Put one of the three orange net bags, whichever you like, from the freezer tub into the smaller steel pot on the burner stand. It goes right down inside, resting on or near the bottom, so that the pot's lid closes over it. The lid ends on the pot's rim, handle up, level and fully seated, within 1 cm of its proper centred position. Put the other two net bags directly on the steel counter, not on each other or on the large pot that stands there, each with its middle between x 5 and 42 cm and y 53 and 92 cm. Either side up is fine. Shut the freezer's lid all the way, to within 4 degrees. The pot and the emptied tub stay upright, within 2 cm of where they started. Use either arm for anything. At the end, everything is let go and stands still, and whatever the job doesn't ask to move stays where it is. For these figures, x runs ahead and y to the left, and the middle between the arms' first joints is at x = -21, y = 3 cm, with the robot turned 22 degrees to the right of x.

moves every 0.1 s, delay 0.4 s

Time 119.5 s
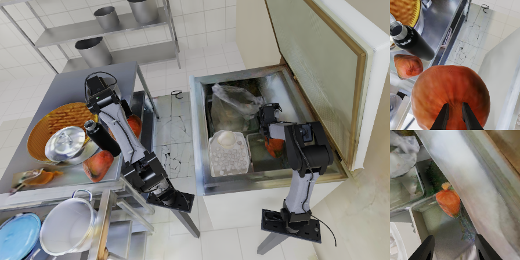C553 R573716406540570558591478464051 L400649382473583549588500548018

R508520527505508495500 L477521483495493495490
R509520529506508495500 L477520481496492495490
R509524534506509494500 L473520475496490495490
R508520524505508495500 L478520482496493495490
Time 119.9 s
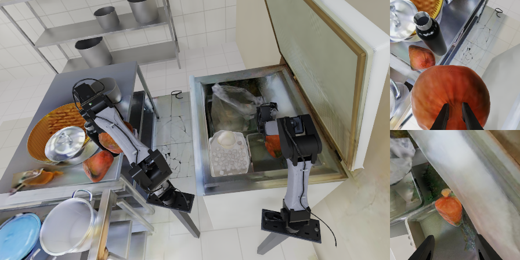C553 R574723415545568558588476460051 L392649373466583544579501561018

R509523520504507495500 L479521482496493495490
R510524519504507496500 L478522480497493494490
R511529524504507496500 L474522473498490494490
R511525517503506496500 L477522478497492494490
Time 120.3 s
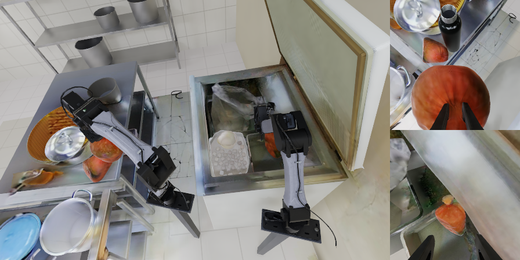C553 R575730422549565558586475456051 L386649364461583539571501570018

R512526513503506496500 L476523480498494494490
R514527511503505496500 L474524480498494493490
R516531514503505496500 L470525475499493493490
R516528510502505497500 L472525481499495493490
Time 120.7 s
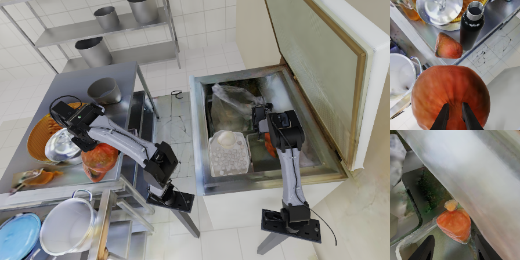C553 R576739429552563557584474453051 L379649351454584530557502582018

R517528508502505497500 L467527484499496493490
R516528508502504497500 L461529485500496492490
R516532509502504497500 L454531481501495492490
R515529506501503497500 L456528485501496493490
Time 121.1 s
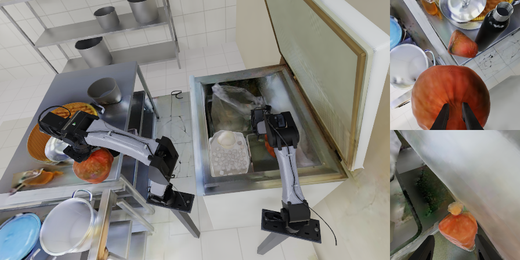C553 R578748433553562557583474451051 L375649341450584523546503589018

R512520502500503497500 L453523486502497496490
R510510500501502497500 L449519486502498499490
R507504502502502497500 L443519481502496499490
R507503502501502497500 L446517485502497500490
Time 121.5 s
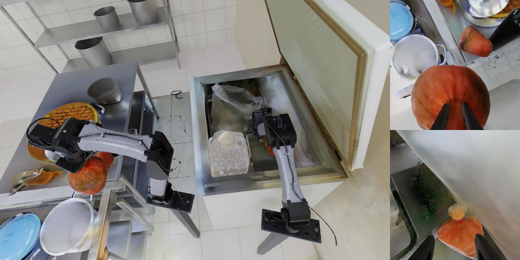C553 R580756435554562557582474449051 L370654332454587516536501593018

R507505500501502497500 L446518485502497500490
R507505500500502497500 L446520483502497500490
R507506499500502497500 L444521479502495499490
R507506499500502497500 L449522482502496499490
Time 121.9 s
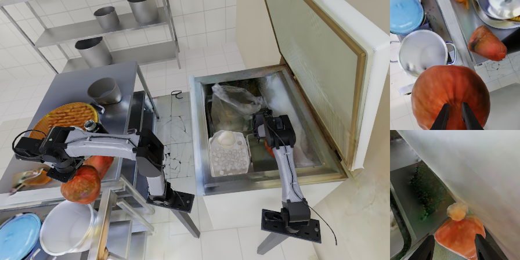C553 R581757436555561557582474449051 L361656325454588513527501596018

R507506499500502497500 L448523482502496499490
R507506499500502497500 L448523479502495499490
R507506499500502497500 L445524475502493498490
R507506499500502497500 L450525478501493498490
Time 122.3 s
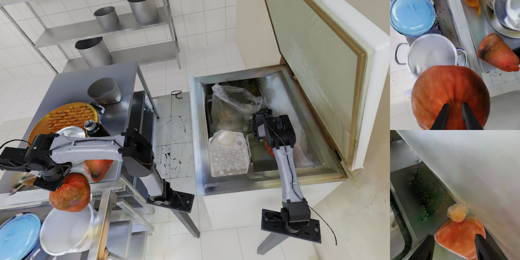C553 R581757436555561557582474449051 L351658318453588509520501598018

R507506498500502498500 L454526480501494498490
R506505497 L460526483501495498490
R505502498 L463525484502495498490
R503500499 L465525485502496498490
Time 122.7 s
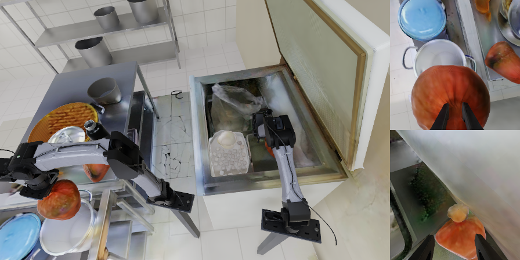C553 R581757436555561558582474449051 L341659311453588506514500599018

R502500499 L467526487501496497490
R502500499 L470526489501497497490
L472526491501497497490
L474527491501498497490
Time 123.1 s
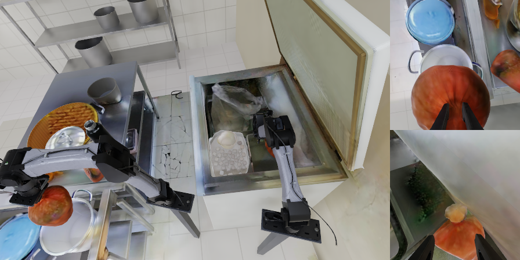C553 R582758436556561557582473449051 L335660307452588504508500600018

L474527490501498497490
L474527490501498496490
L476527491501498496490
L479527493501498496490
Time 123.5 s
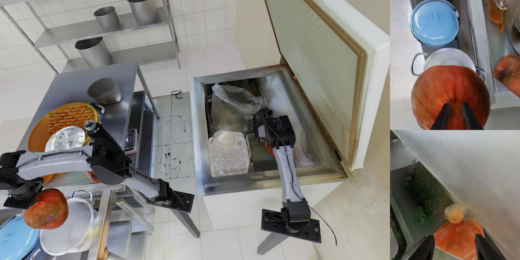C553 R582758436556560557581473448051 L331660305452587503506500600018

L483528496502499495490
L484528497502500495490
L484528497502500495490
L484529497502500495490
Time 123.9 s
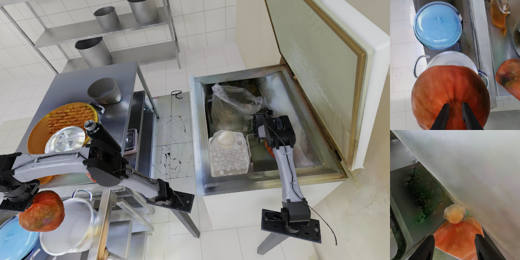C553 R582758436556560557581473448051 L329660303451587501504501600018

L484529497502500495490
L484529497502500495490
L484529497502500495490
L484529498502500495490
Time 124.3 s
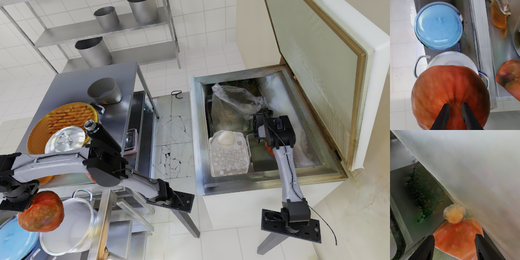C553 R582758436557560556581473448051 L329660303451587501503500600018

L486527498501500496490
L488520499
L490512499
L491512499
L491512499
L492512500
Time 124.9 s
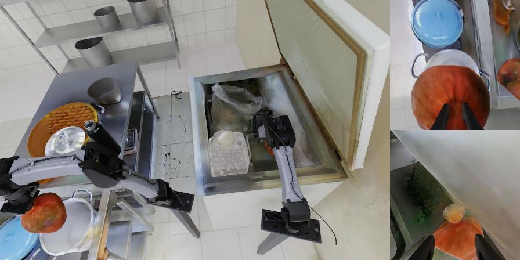C553 R582758436557560556581473448051 L327664303454589502503499600018

L492512500
L492512499
L492512500
L492512500
L492512499
L492512499
L492512500
R503505503 L492527500
R506510505 L493542500
R508512506 L494549500
R508512506 L498547501
R507510507 L497537501500500503490
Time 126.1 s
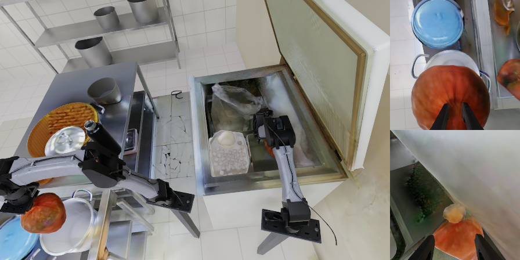C553 R583758436557560557581473448051 L327665302453588502503500600018

R505509510 L494533501499501506490
R502507508 L494519501499501507490
R502508507 L495521501499501507490
R502510507 L496525502499500507490
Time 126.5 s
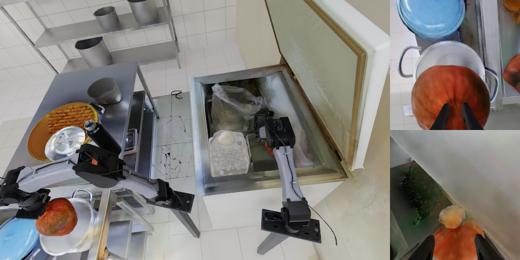C553 R586763437558560555580472447051 L327684302460592503503498600018

R503512509 L498534502499500506490
R502510506 L499527503499501504490
R502511506499497501500 L499528503499501503490
R502511507499497502500 L496531502499501504490
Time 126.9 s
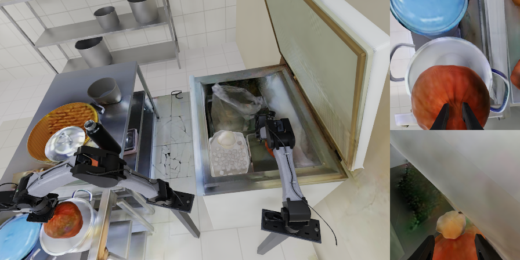C553 R588765439559559556579472446051 L326694302457590503503498600018

R502513509499497502500 L496542502499501504490
R501511506499497502500 L498537503
R498508503498497502500 L500543503
R496505501498497502500 L498550503
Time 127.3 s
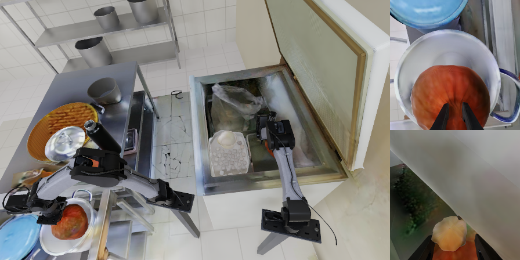C553 R590768441559558556579472446051 L327703302456590502503499600018

R495503502498497502500 L498560503
R495504501498497502460 L501565504
R495504501498497502460 L504563504
R496504500497498501466 L505557505501501497490
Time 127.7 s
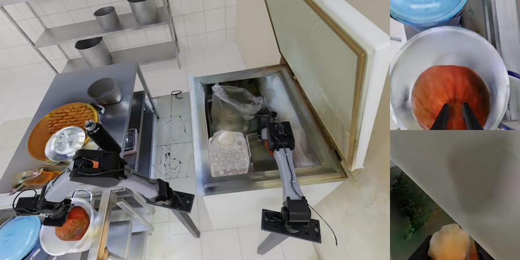C553 R592770442560558556579472445051 L327710302453588502503500600018

R496504500498498501470 L504552505501500497490
R496504500498498501471 L508551505501500493490
R496503499498498501471 L514553506502501489490
R496504499498498501471 L518550507503501488490
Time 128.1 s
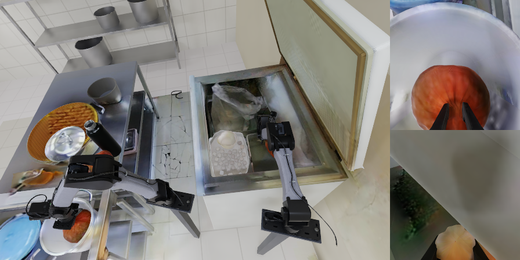C553 R591770442559558557579472446030 L327725302455589502503499600018

R496503499498498501490 L521549509503501487490
R490502495498494501490 L525548510503501486490
R484501492498490501490 L527548510503501486490
R478499488498486501490 L527548510504501486490
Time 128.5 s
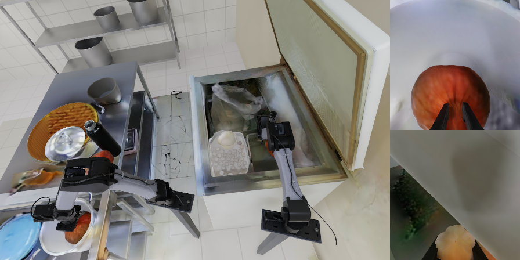C553 R591770443559558556579472446030 L324728301453588501502500600018

R475498485497484502490 L527548510504501486490
R473498484496484502490 L527548511504501486490
R472496484496484502490 L527548510503501486490
R471494486497483502490 L527548510503501486534
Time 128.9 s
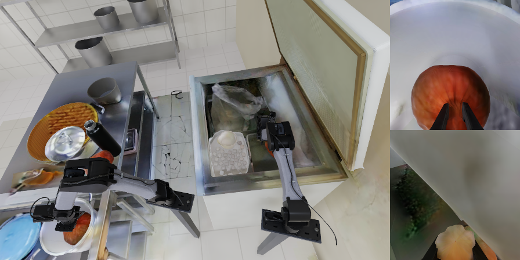C553 R590770442556557560582472450030 L324729301452588501502501600018

R469492486497483502490 L527548510504501486534
R468491488498482502490 L528548511504501485526
R468490488498481502490 L532550512504501483500
R468490488498481502490 L534536511504501483500
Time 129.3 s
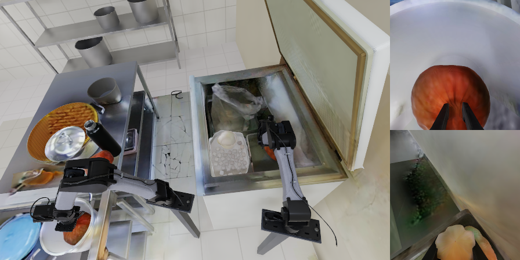C553 R587770437550558565587472459030 L323729301452588500502501600021

R468490488498481502490 L535523512504501484500
R469490489497482502490 L534509512504501485500
R470490490497482502490 L535495512504501485500
R473490492498484502490 L534493512504501486500
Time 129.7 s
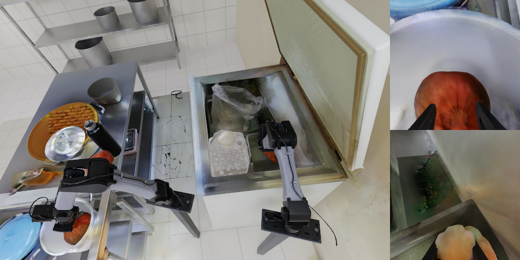C553 R582770431541558571591472470030 L321727300449586500502502600051

R474490492498484502490 L535494512504501485500
R475491491498484502490 L538501512504501483500
R476491491498485502490 L540510512505501481500
R477491491498485502490 L539512512505501481500
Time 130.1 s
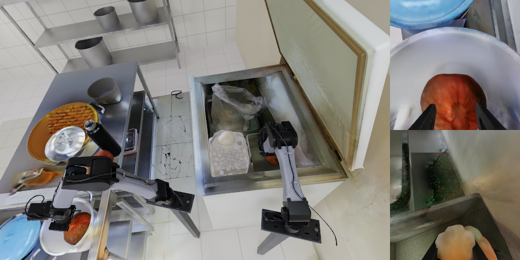C553 R579771428534558574593471479030 L320719300445584499502502600051

R479492492498487501490 L537515512505501481500
R480492492497487501490 L536519512505501481500
R482492493497489501490 L535522511505501481500
R483492493497489502490 L535526511505501481500
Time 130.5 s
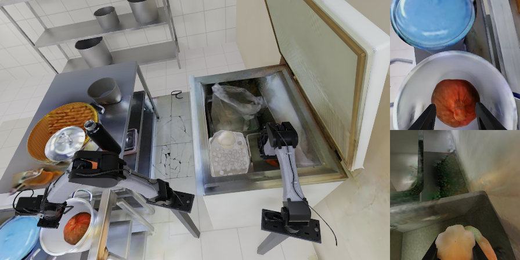C553 R576770425527558577595472487030 L319703300441581498502504600051

R485492494497490502490 L534529511505501481500
R485492495497491502490 L533533511505501481500
R484492494497490501490 L532536511505501481500
R483493492498489502490 L532538510505501481500
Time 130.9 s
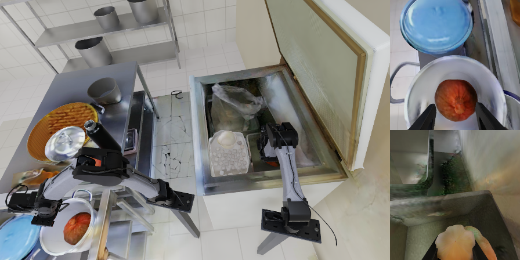C553 R574770424524558578596472492030 L320697300440580498502504600051

R483493490497489502490 L531539510505501482500
R482493489497488502490 L530539510505501482500
R484493491497490502490 L530538510505501482500
R486493493497491502490 L530538510505501482500
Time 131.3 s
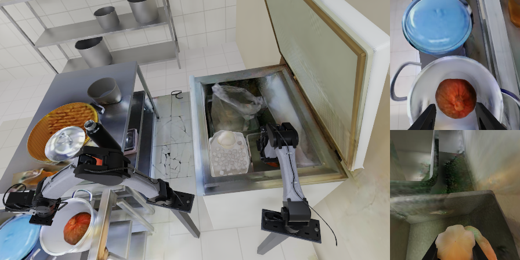C553 R573770423521558579596472496030 L320695300441581498502504600051

R487493495497493502490 L530538510505501482500
R488493496497493502490 L530538510505501483500
R488493496497494502490 L530538510505501483500
R488493496498494502490 L528537510504501483500
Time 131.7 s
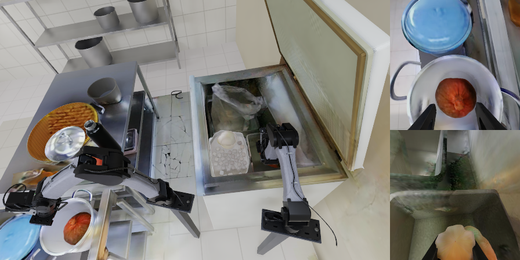C553 R571771421517558580596472501030 L320695300441581498502504600051

R489493496498494502490 L528537510504501483500
R489493496498494502490 L528536510504501484500
R489493496498494502490 L527536509504501484500
R489493496498494502490 L527536509504501484500
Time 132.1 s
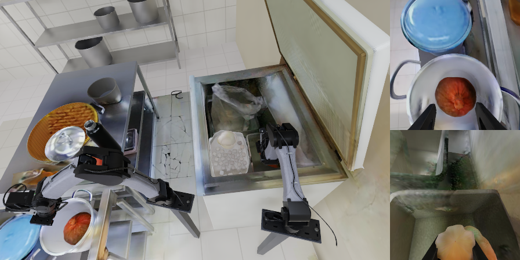C553 R571771421517558580596471501030 L321695300442581498502503600051

R489493496498494502490 L527536509504501484500
R490493498498495502490 L527536509504501484500
R493493501499497502490 L527536509504501484500
R495493504 L527536509504501484500
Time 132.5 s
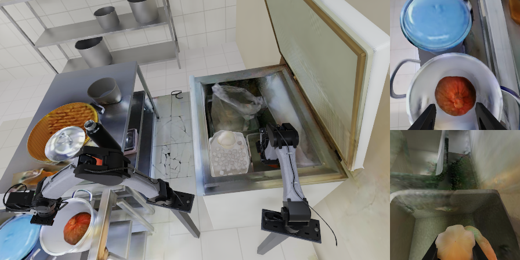C553 R571771421516558580596472501030 L321696300442582498502503600051

R496493505 L525534509504501485500
R497493505 L522530508503501487500
R497493505 L516523506503501490500
R497493505 L511519504502501492500
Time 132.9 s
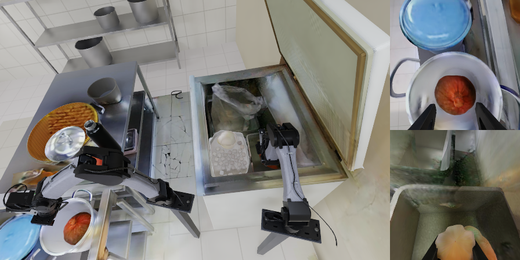C553 R570771419513560579596472506030 L323697301444583499502503600051

R497493505 L510518504502501493500
R498493505 L509518505502501493500
R498493505 L509518504502501494500
R498493505 L509518504502501494500
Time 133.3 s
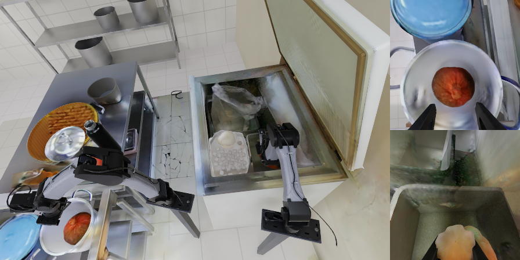C553 R570771419513560579596472506030 L326700301449586500502501600051

R497493505 L509517504502501494500
R497493505 L508516505502501494500
R498493505 L507516504502501494500
R499493505 L508516504502501494500
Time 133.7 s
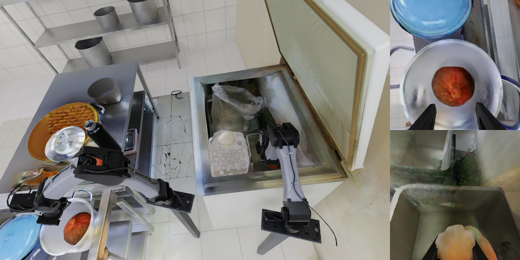C553 R570771419513561578596472506030 L326700301449586500502501600051

R499493505 L508516504502501494500
R499493505 L507516504502501494500
R499493505 L507516504502501494500
R499493505 L508516504502501494500
